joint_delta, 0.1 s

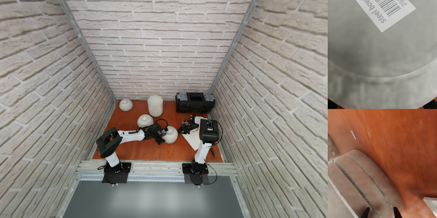R joints -5 112 64 -54 -51 6, 301 -202 41, -6 79 -62, -33 -60 -73, 23. L joints -51 101 55 -8 8 11, 246 -41 47, 25 -55 -80, -91 -42 1, 93. Camera -112 -50 877, 64 0 -77, 1 -100 1

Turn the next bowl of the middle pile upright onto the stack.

R499498505494503497501 L502498499497500501500
